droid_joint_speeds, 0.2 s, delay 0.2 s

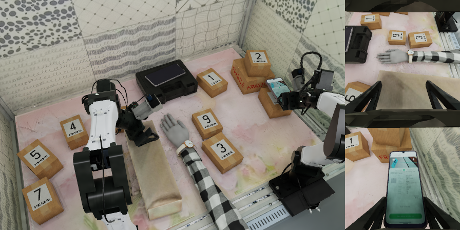R joints -40 65 31 -15 -20 -20, 264 -456 108, 68 -15 -72, -22 -97 0, 75. L joints -14 98 82 -62 42 71, 316 113 186, -1 -69 -72, -100 0 2, 91. Camera -186 270 909, 56 -27 -78, -43 -90 0

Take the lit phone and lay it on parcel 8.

[0.00, 0.16, -0.21, 0.35, 0.00, 0.00, 0.63, 0.00, 0.00, 0.00, 0.00, 0.00, 0.00, 0.00]
